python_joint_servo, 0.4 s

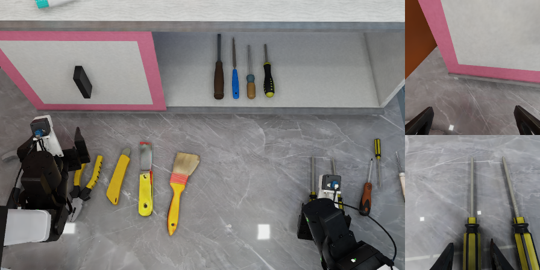R joints 29 46 7 -13 22 28, 207 -262 18, 66 -7 -75, -12 -99 -1, 44. L joints -1 90 15 58 -13 -2, 361 339 84, 92 22 -34, 20 -98 -8, 96. Camera -1 -9 879, 42 1 -91, 0 -100 -1
right.servo_j([0.501, 0.811, 0.118, -0.221, 0.389, 0.490])
right.gripper.move(0.044)
left.servo_j([-0.019, 1.572, 0.254, 1.009, -0.228, -0.028])
left.gripper.move(0.096)

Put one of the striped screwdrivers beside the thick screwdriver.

right.servo_j([0.506, 0.811, 0.115, -0.220, 0.400, 0.493])
right.gripper.move(0.040)
